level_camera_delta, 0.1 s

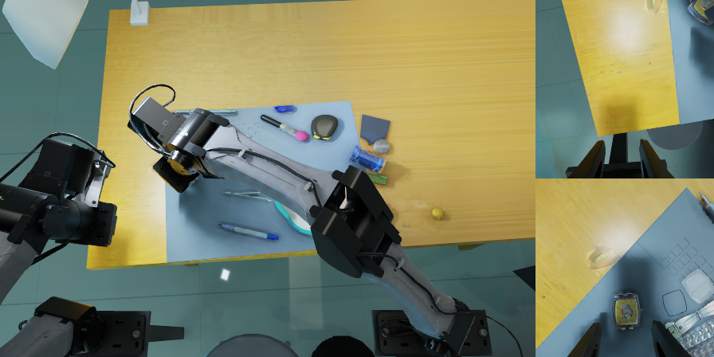R -153 789 302, -24 95 21, 66 0 76, 47. L -276 734 174, 2 98 18, 99 0 -12, 33. Camera 839, 1 94 33, 100 -1 0

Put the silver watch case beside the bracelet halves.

R500503500500500500501 L500500500500500500501
